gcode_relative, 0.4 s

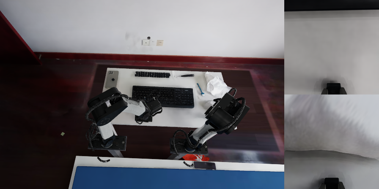R 193 -404 15, 18 -17 -97, -68 -73 0, 13. L 172 31 16, 24 0 -97, -1 -100 0, 13. Camera -198 30 952, 50 2 -87, 5 -100 1

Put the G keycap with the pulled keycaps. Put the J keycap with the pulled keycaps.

T1 G91 G1 X-0.1 Y0.0 Z14.6 A0.0 B0.0 C0.0 S8.2
T2 G91 G1 X0.5 Y-0.3 Z14.5 A-0.1 B-0.1 C-0.1 S8.3
